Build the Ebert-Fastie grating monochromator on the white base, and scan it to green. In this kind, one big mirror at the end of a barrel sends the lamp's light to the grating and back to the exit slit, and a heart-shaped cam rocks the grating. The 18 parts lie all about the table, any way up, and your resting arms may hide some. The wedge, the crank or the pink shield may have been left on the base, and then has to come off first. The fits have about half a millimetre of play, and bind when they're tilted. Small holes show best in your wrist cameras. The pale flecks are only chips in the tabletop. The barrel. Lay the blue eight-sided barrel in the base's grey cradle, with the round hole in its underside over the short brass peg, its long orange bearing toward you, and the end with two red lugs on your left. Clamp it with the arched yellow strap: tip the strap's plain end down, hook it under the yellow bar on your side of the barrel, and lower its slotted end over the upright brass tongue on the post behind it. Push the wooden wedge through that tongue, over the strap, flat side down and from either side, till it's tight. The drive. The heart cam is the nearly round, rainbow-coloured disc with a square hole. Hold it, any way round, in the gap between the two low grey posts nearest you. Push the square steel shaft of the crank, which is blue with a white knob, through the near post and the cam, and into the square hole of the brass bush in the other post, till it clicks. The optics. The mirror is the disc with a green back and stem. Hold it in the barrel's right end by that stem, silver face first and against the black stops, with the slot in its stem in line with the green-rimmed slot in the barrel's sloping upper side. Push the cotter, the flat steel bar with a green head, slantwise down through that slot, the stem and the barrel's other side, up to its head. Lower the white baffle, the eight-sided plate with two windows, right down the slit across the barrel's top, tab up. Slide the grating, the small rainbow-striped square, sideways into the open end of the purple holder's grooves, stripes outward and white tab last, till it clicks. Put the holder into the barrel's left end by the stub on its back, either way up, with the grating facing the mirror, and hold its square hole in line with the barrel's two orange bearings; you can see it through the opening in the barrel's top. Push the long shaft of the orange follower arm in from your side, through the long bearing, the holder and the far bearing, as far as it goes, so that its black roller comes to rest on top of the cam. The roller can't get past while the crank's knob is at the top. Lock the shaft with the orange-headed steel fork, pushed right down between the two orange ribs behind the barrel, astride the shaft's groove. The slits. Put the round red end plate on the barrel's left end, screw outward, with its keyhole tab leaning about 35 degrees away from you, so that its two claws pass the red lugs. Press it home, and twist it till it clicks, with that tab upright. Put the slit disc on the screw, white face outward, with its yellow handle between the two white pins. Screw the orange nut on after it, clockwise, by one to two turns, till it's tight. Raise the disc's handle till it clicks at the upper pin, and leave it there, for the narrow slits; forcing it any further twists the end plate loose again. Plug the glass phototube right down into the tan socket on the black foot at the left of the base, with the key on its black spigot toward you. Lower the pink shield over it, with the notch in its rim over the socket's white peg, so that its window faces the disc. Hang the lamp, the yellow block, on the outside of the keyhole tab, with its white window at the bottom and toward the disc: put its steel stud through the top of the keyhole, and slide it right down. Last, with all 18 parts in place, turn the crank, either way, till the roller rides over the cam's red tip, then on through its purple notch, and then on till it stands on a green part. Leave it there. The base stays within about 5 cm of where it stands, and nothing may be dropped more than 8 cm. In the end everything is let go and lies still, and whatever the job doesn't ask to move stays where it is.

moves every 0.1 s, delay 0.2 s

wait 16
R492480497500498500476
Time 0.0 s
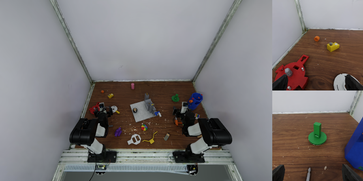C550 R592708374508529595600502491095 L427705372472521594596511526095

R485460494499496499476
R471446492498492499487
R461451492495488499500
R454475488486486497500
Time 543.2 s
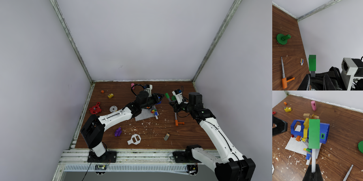C550 R559667358451556566585513552005 L545654364585517550534410473025

R483475485513483495496 L453505501498494506500
R484480487511485495496 L459510503497495507500
R485480487511487496496 L459514505497494507500
R485480487511487496496 L458515507497493508500
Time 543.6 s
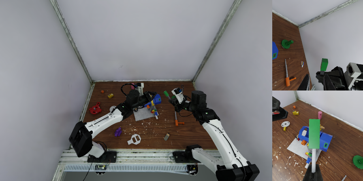C550 R555658356444549567577499564005 L530647363582514556535410473025

R486478487512487497496 L454515508497491508500
R489481490509490498496 L466514506497493507500
R489481490510490498496 L466514506497493508500
R487480490511489498496 L464515509497491509500
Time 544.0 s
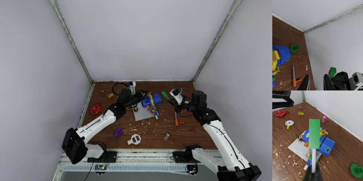C550 R552654353439546565569489572005 L517645365576516563539411475025

R485478489512488498496 L455515512497489510500
R488479491511490499496 L464514509497491508500
R488479491512490499496 L465511508497492509500
R487479491512490499496 L465509508497492511500
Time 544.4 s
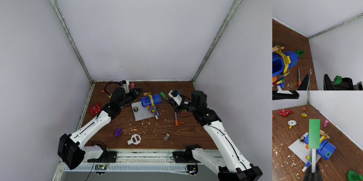C550 R549652352436543563562481576005 L506642368570518569544413477025

R485478490513489498496 L458503511497490512500
R487481491511491499496 L467498507499492510500
R487480491512490499496 L480485498501499511500
R486480491513489499496 L490479491502504514500
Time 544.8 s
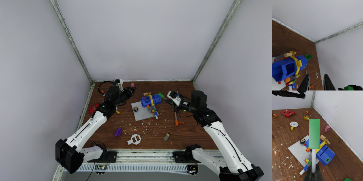C550 R546649350432539562555472579005 L496642371562523575552416482025

R485481491513489499496 L493477490501506514500
R483485492513490499496 L504483484501511513500
R481489494512491499496 L516496479499515513500
R483493495510492500496 L521506479497516512500
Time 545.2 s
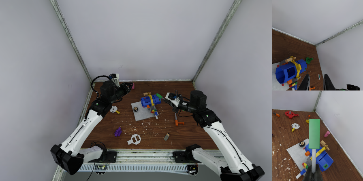C550 R543647349428535559547463580005 L492629369562521576558422475025

R490497498507496500496 L526507476497518510500
R496500500503498500496 L529506472497519509500
L527506473498518508500
L528506470499519507500
